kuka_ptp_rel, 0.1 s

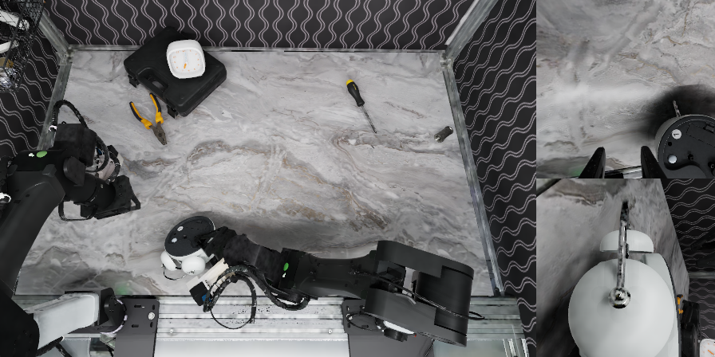R joints 72 99 36 30 3 -68, 140 102 74, 31 79 -53, 50 34 79, 53. L joints 1 78 55 -64 15 -9, 224 267 110, 4 -25 -97, 17 -95 25, 30. Camera 0 -28 852, 37 -1 -93, 0 -100 1

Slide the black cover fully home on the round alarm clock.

R: PTP_REL {A1 -1.10, A2 -0.30, A3 0.37, A4 -0.69, A5 -2.31, A6 3.25}
R: GRIP(13.2)
L: PTP_REL {A1 0.09, A2 -0.03, A3 0.03, A4 0.08, A5 0.03, A6 0.20}
L: GRIP(29.9)
